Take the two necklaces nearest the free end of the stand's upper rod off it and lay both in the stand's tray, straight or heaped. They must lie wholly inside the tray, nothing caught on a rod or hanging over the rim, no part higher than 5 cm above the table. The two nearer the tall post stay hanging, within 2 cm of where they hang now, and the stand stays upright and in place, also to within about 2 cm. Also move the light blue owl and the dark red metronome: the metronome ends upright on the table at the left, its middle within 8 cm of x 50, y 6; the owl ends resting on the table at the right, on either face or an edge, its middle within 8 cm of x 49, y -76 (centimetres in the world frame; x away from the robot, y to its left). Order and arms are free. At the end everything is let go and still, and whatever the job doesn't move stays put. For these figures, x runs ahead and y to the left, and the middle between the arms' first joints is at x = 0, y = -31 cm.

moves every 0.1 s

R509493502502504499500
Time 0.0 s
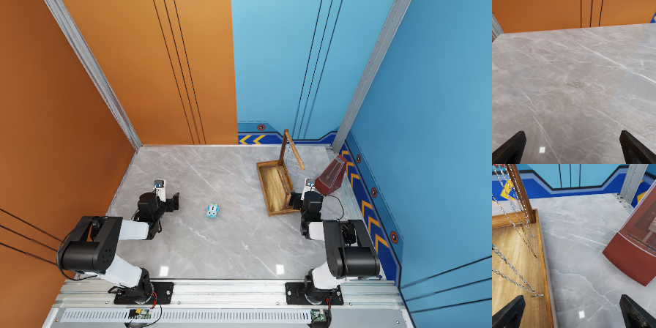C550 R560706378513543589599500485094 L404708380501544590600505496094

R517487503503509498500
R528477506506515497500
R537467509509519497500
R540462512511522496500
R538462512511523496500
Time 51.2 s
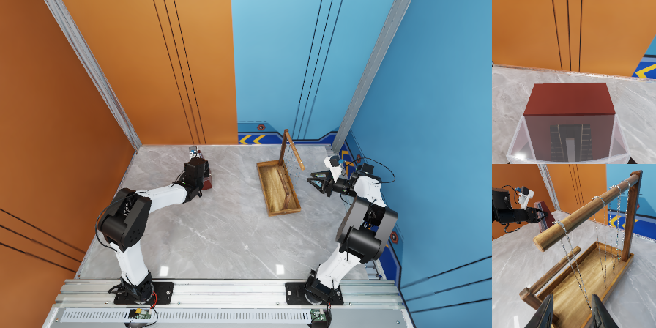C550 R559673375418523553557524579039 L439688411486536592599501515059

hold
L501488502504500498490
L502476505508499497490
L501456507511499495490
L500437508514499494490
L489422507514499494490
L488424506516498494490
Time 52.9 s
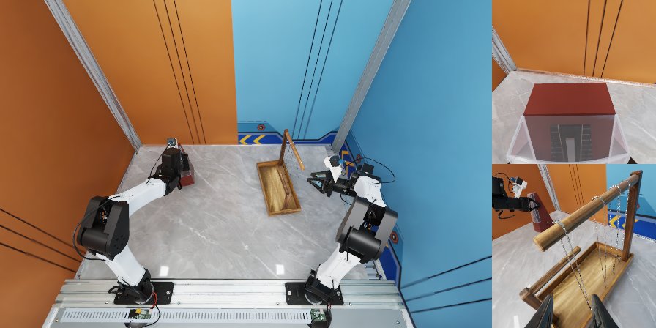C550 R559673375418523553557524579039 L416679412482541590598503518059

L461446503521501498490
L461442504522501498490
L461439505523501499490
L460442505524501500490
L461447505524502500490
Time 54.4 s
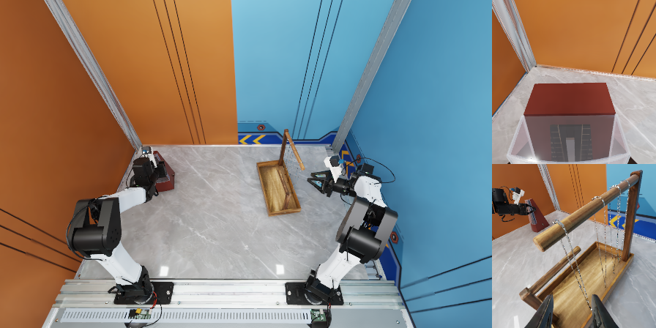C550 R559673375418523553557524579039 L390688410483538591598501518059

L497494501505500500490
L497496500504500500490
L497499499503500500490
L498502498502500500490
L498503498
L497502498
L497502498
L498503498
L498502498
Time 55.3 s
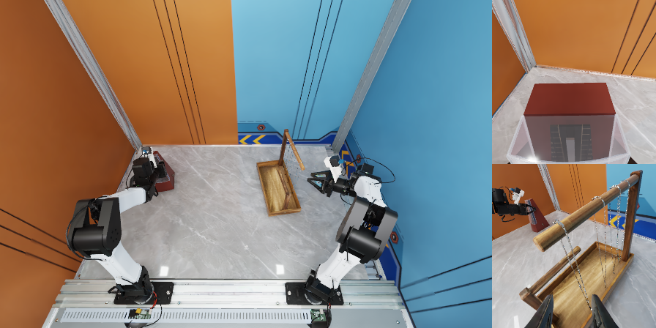C550 R559673375418523553557524579039 L390688410483538591598501518059

L498503498
L498502499
L498502499
L498502500
L498502499
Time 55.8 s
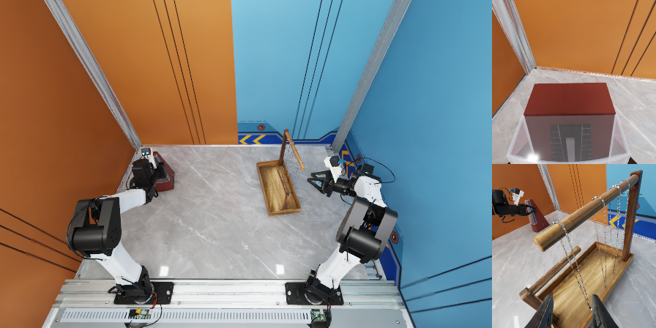C550 R559673375418523553557524579039 L390688410484536592599501517059

hold
hold
hold
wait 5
L499501499499499500535
L500501499499499500535
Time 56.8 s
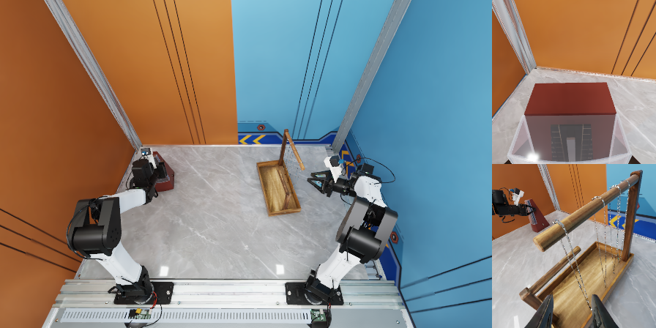C550 R559673375418523553557524579039 L389688410484536592598501517077

L500501500499499500529
L502499501
L503498501
L503497501
L503497502
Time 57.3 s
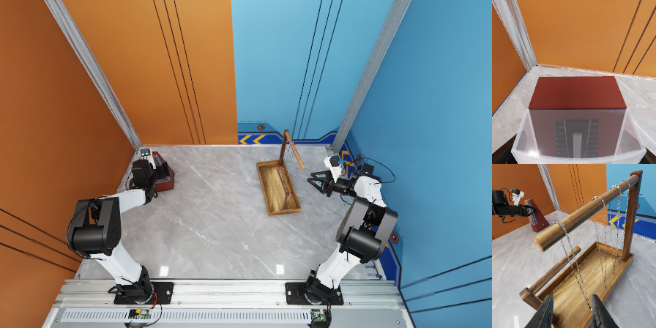C550 R559673375418523553557524579039 L389689409483537591598501518092

L502497502
L501497502
L501497502
L501497502
L500497501
L501497502
L501497501
L501497502
L501498501
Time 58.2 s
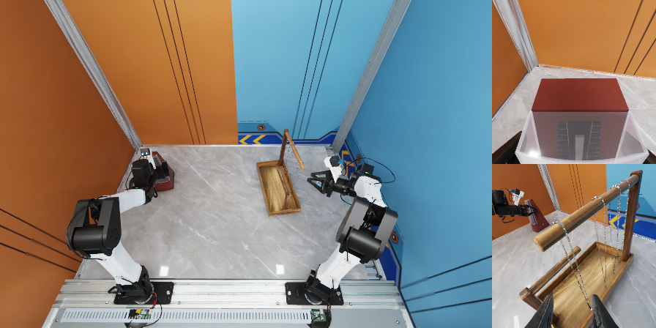C550 R559673375418523553557524579039 L388688409482537591598501519092

hold
hold
hold
R491509506 L503498489
R483518511 L504496478
R478519515 L506494466
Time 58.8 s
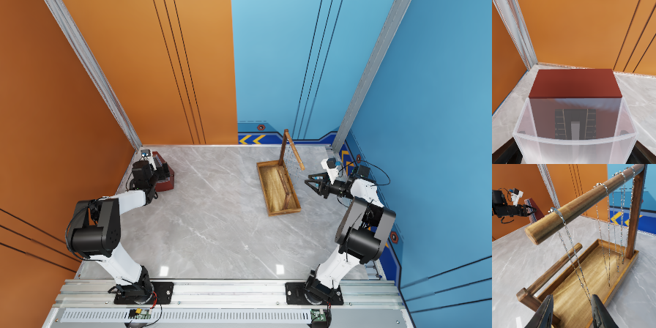C550 R555678375417523551556528578039 L389689407483538591598501518092

R481512518503500498500 L506488462
R489503520505501497500 L506486466
R493500518505502497500 L504491471
R494499514505502497500 L503498476
R493500512504501498500 L502501479
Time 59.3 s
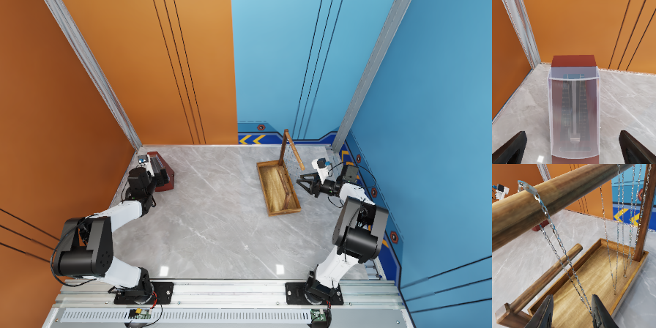C550 R550682380417523551556528578039 L392685397483536592598501518092

R493498512504501498500 L502501481
R493498512504501498500 L501500482
R493499510503501498500 L501500483
R493500509503501498500 L501501484
R493500509503501498500 L502501484
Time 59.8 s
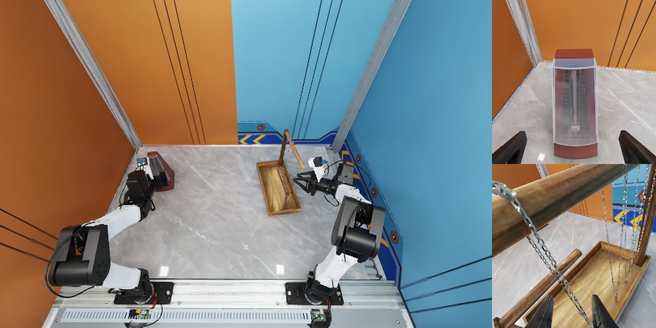C550 R547682382417523552556527578039 L392684392483536592598501518092

R493501509503501498500 L502501484
R496500508503501498500 L501501487
R498499507503501498500 L500501490
R500499505502501498500 L500503492
R499500504 L500503492
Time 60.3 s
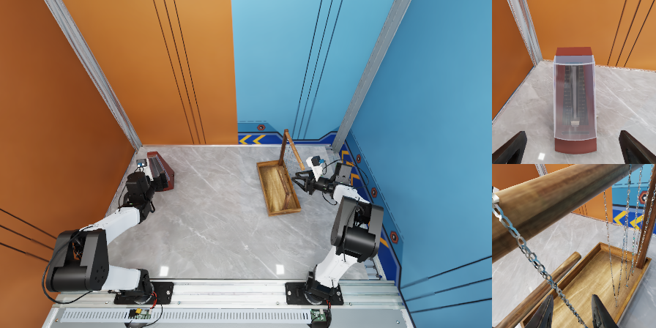C550 R546682383418523552557526578039 L393683391483536592598502518092

R499500504 L500503493
R499500504 L500503493
R499500503 L500501494
R500500502 L500500497
hold
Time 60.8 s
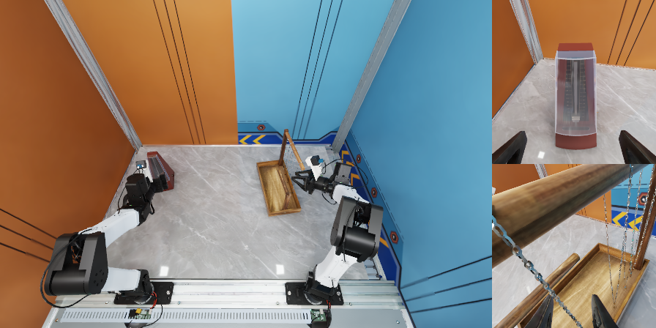C550 R546682384418524553558524578039 L393684389483536592598501518092

hold
hold
hold
R500501500500500500462
R500500500500500500462
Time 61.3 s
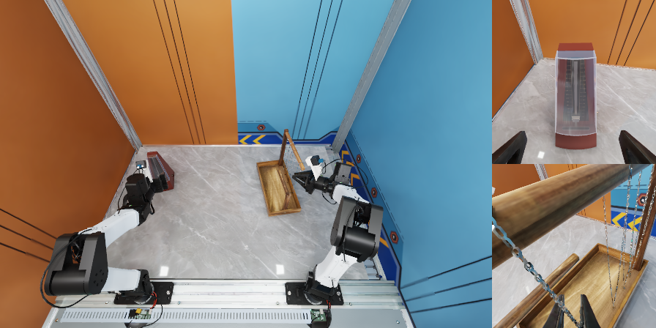C550 R546682384419524553558524578009 L393684389483536592598501518092

R500500500500500500484
hold
hold
hold
R502498490
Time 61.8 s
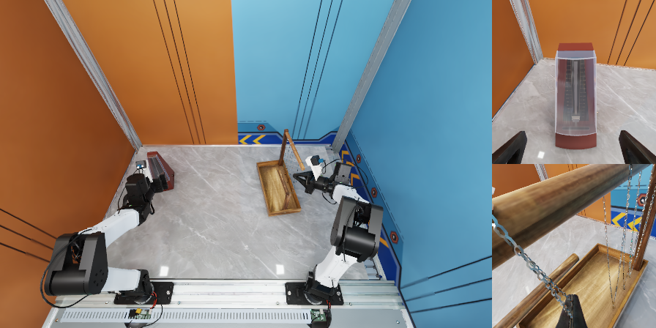C550 R546682384419524553558524578002 L393684389483536592598501518092

R503496480
R506494466
R508493458
R506494467
R502493468501497502500
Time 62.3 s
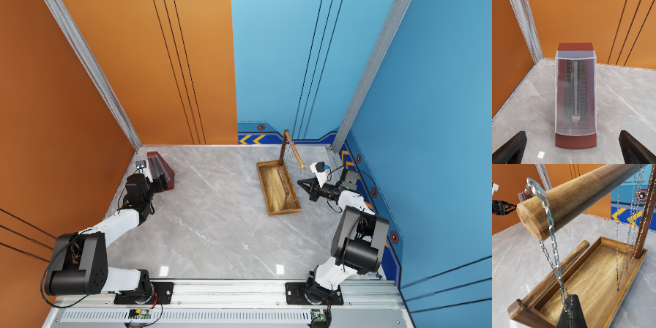C550 R549681374420526555560524577002 L393684389483536592598501518092

R500493470501497502500
R500493469501497503500
R501491471502498502500
R499492479502497503500
R498485479501497503500
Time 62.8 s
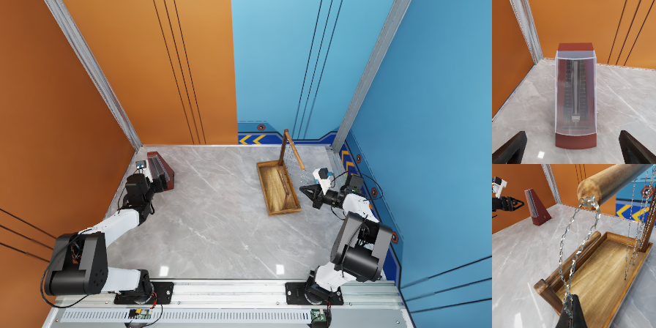C550 R549681366419526553559524577002 L393684389483536592598501518092

R499477478501498503500
R500476483502498503500
R499478489503498502500
R498485493503498503500
R498488495502499503500
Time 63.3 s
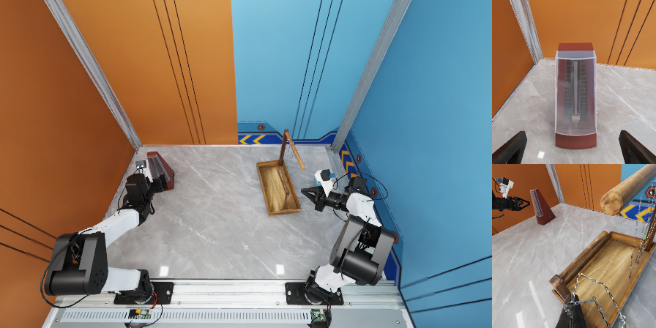C550 R550678362419527552558524578002 L393684389483536592598501518092

R499488497503499503500
R499488497503500503500
R500489498503500502500
R500491499
R500496500
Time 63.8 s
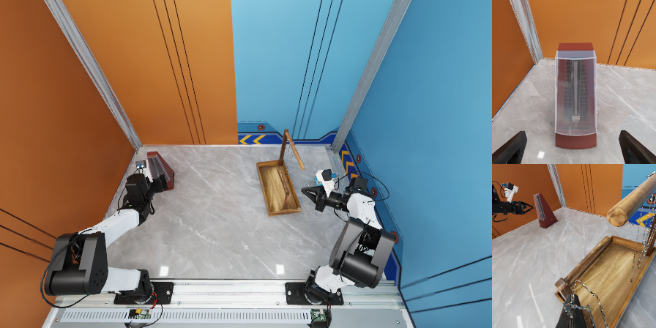C550 R549675361418524552557523579002 L393684389483536591598501518092

hold
hold
hold
hold
hold
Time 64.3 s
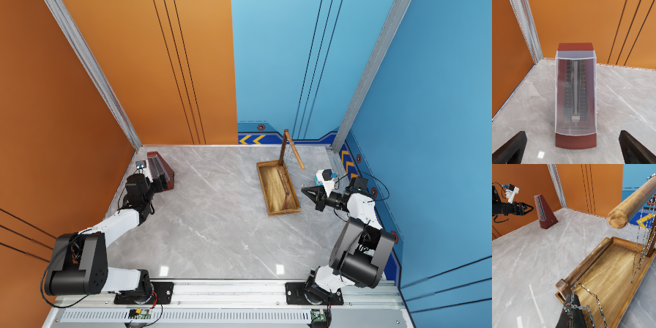C550 R549675361418523552557523579002 L393684389483536591598501518092

hold
hold
hold
hold
hold
hold
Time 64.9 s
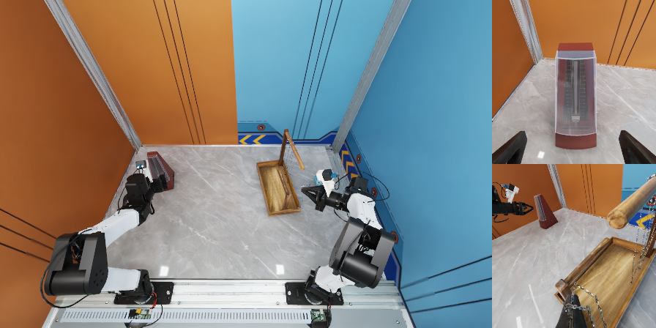C550 R549675361418523552557523579002 L393684389483536591598501518092

hold
hold
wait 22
R494501510504503500500
R487502521508507499500
R482507529512511498500
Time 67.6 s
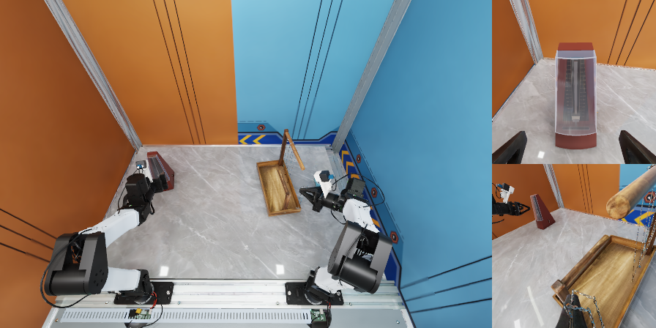C550 R547678363420523555559523577002 L393684389483536591598501518092

R482505539517513496500
R491513537517512497500
R496523530515510497500
R500533522511507498500
R502534515510505497500
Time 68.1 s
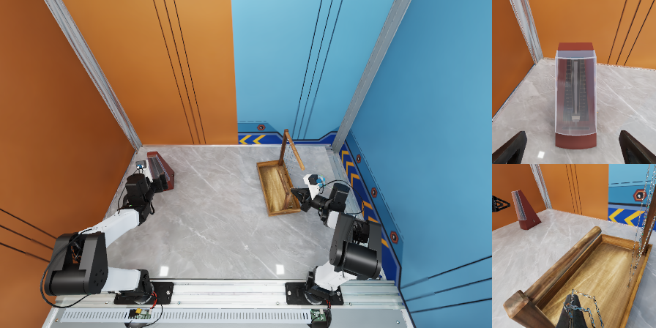C550 R543691371425520563566518573002 L393684389483536591598501518092

R500529514510502495500
R496528514508499493500
R495517511507499493500
R494513514505496489500
R494510517503495487500
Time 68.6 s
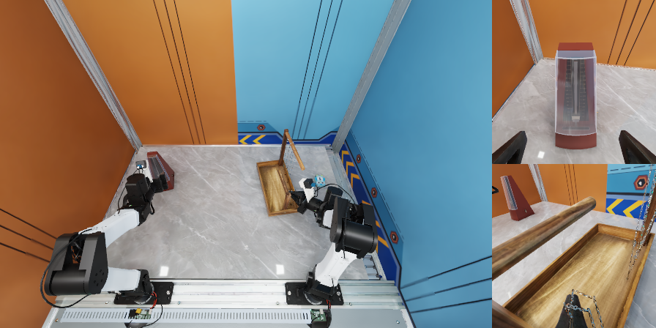C550 R542701376426522563566512574002 L393684389483536591598501518092

R493514518500494486500
R493519509496496489500
R493523503494496491500
R494521501495497492500
R494518503496496492500
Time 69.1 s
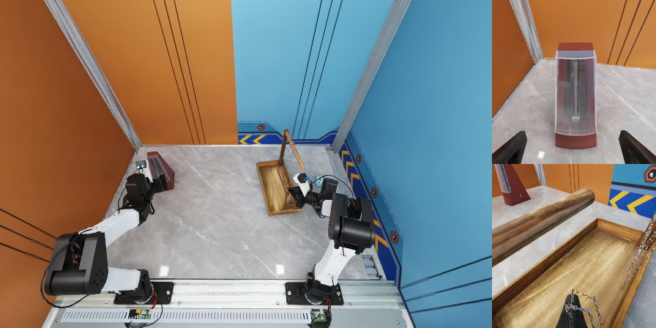C550 R541704381426533559564507577002 L393684389483536591598501518092

R494515504497496493500
R494514504497496493500
R494514504497497494500
R494513503497497494500
R495511501498498495500
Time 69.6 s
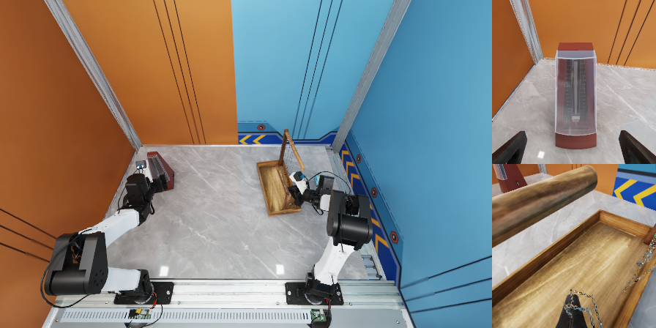C550 R540707383426539555562507578002 L393684389483536591598501518092

R497508500499498496500
R497507498500498498500
R497505499
R497504499
R497504499
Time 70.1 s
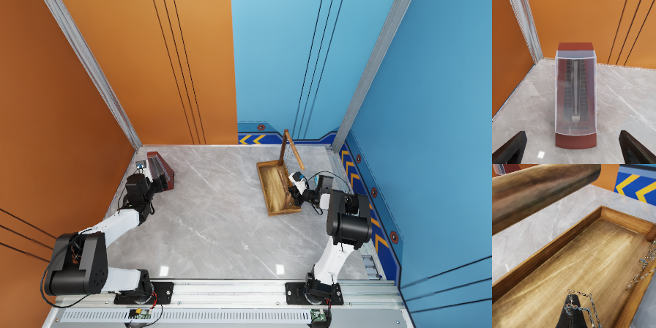C550 R540709383427541554561506579002 L393684389483536591598501518092

R497503500
R498502500
R499502500
hold
hold
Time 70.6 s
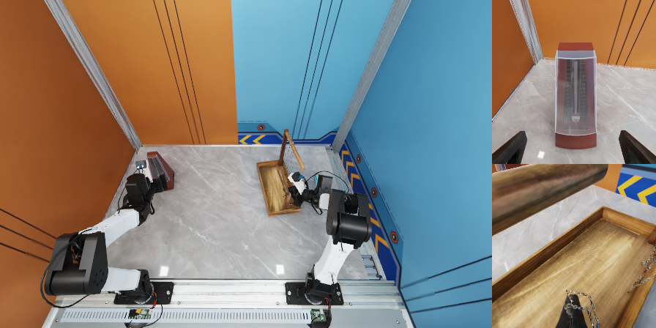C550 R539709383426541554560505580002 L393684389483536591598501518092

hold
hold
R499501499
R500501498
R500501498
R500501499
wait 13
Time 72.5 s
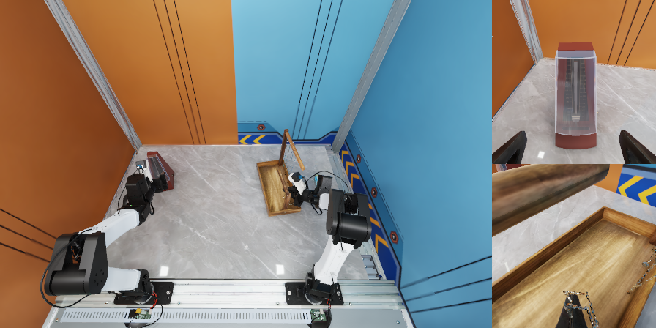C550 R539709383426541553560505580002 L393684389483536591598501518092

R500501500500501499533
R500501500500501499533
R500500500500500499523
R499497500
R499497501
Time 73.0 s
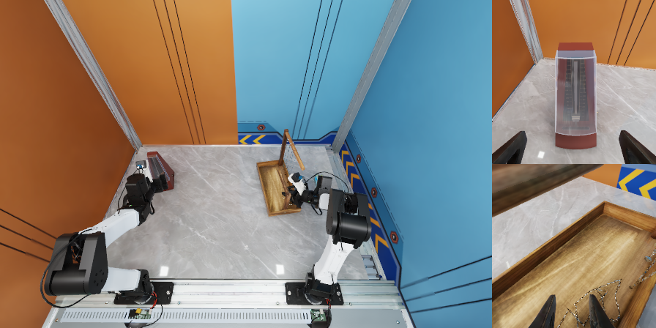C550 R539710383427543553561507579034 L393684389483536591598501518092

R499496502
R499496502
R500496502
R500496502
R500496502
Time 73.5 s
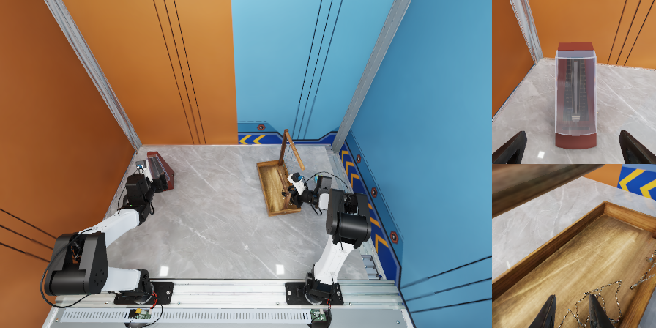C550 R539710383427543553561507579034 L393684389483536591598501518092

R500496502
R500496502
R500496502
R500496502
R500496502
R500497501
R500497501
R500497501
R500498500
R500498500
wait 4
R511493494500500502500
R522488488500500504500
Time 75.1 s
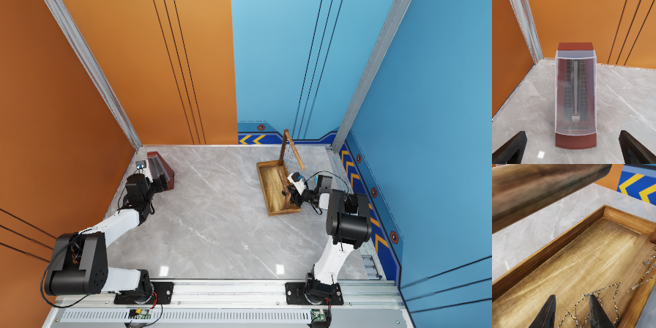C550 R540709383426541553560505580034 L393684389483536591598501518092

R537476483500500507500
R547467480499500510500
R536455493497499513500
R520447504494497515500
R503444515492496517500
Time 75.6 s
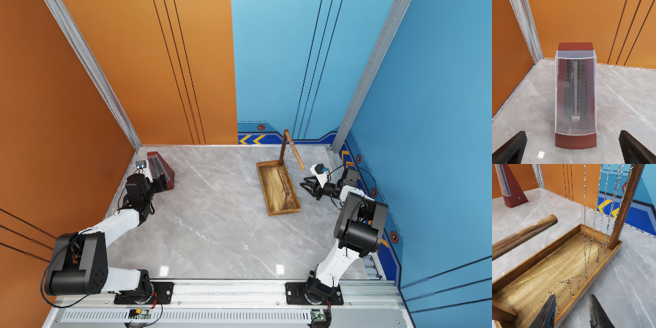C550 R557690385425532557562505578034 L393684389483536591598501518092

R497446521490497518500
R496461519487498517500
R496474517485499517500
R497495509484500514500
R498508502485500511500
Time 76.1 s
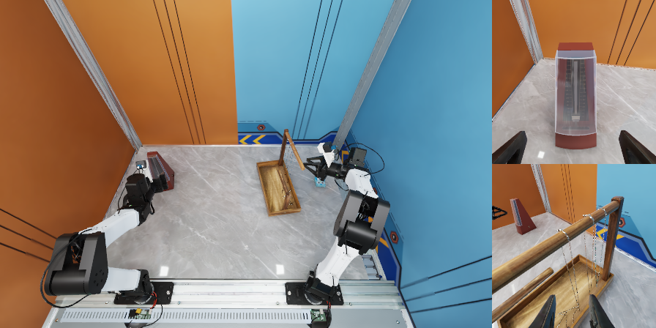C550 R557670393420523555559512580034 L393684389483536591598501518092

R498514499487500508500
R499515500490500506500
R499514500491500505500
R499513501492500504500
R499511500493500503500
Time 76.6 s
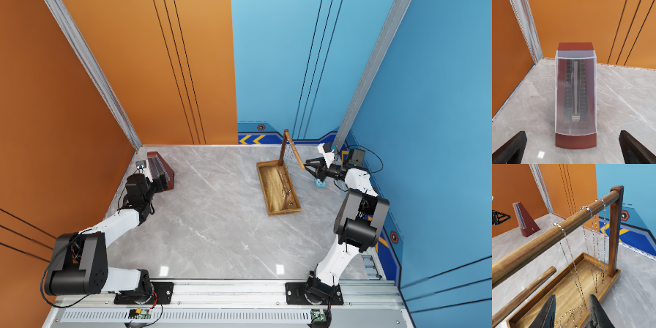C550 R557673393419523553558521579034 L393684389483536591598501518092

R499506500496500502500
hold
hold
hold
R491508505
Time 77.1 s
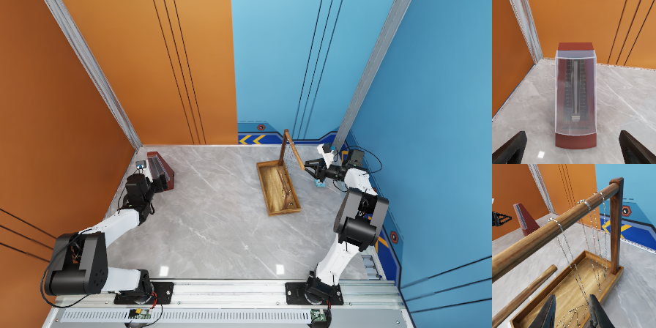C550 R557674393418523553557525578034 L393684389483536591598501518092

R481515510501499500500
R482516509
R484517511
R489515514501502498500
R490515514501502497500
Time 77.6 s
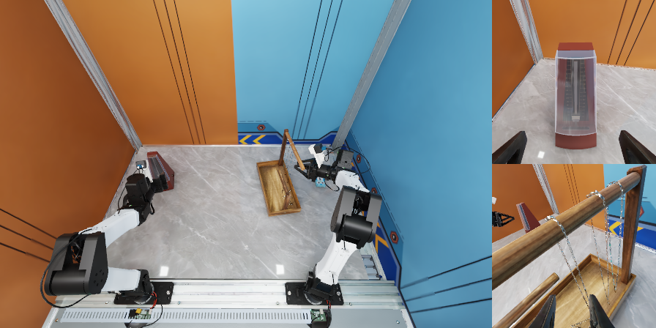C550 R548677396416522549554526580034 L393684389483536591598501518092

R490515512501502497500
R493513510500503498500
R496512509500503498500
R496511509500503498500
R496511509501503497500
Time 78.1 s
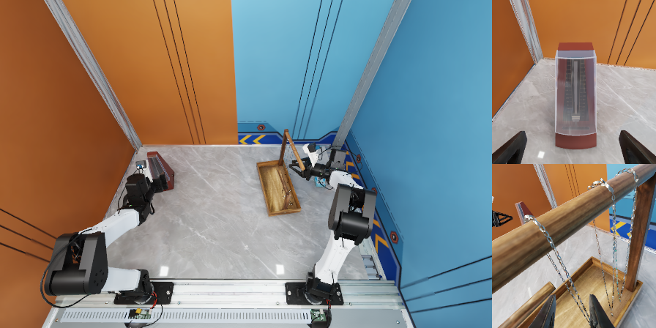C550 R544679399415522549553526581034 L393684389483536591598501518092

R496510508501503497500
R496510508501504497500
R498511507500504498500
R500511505500504498500
R502509504500503498500
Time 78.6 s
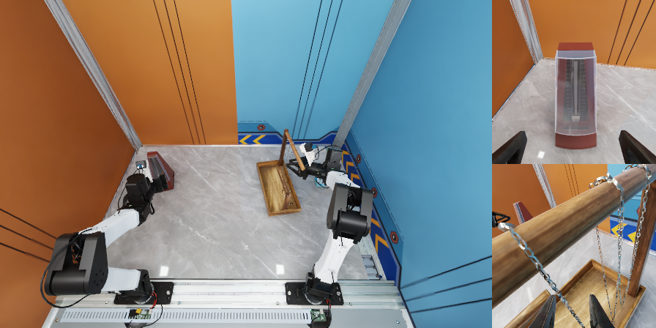C550 R542680400416521549553525581034 L393684389483536591598501518092

R503508503500503498500
R503508503500503497500
R503508503500503497500
R503507502500502498500
R502506501
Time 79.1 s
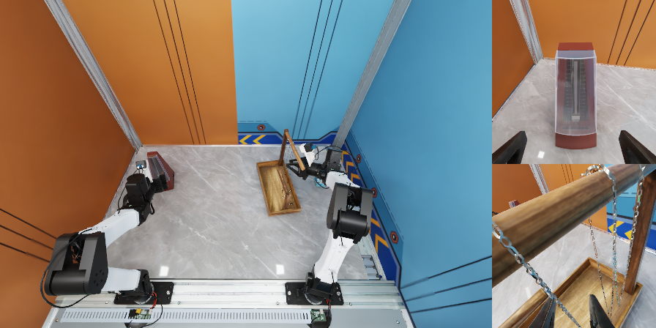C550 R542682401417523551555525580034 L393684389483536591598501518092

R501504500
hold
hold
hold
hold
R500499500501500500467
